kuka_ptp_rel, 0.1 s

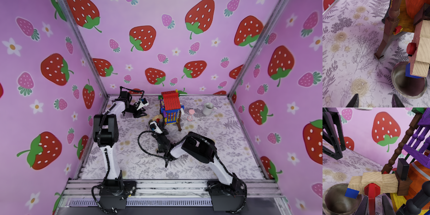R joints 60 132 62 70 51 -26, 372 79 114, 99 15 1, 13 -89 43, 17. L joints 0 120 94 -42 43 62, 470 182 113, 25 -70 -67, -94 -33 -1, 41. Camera -124 55 882, 64 0 -77, 0 -100 -1

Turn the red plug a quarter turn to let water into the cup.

R: PTP_REL {A1 -0.31, A2 0.06, A3 0.39, A4 -0.42, A5 -0.41, A6 0.05}
R: GRIP(12.4)
L: GRIP(39.8)
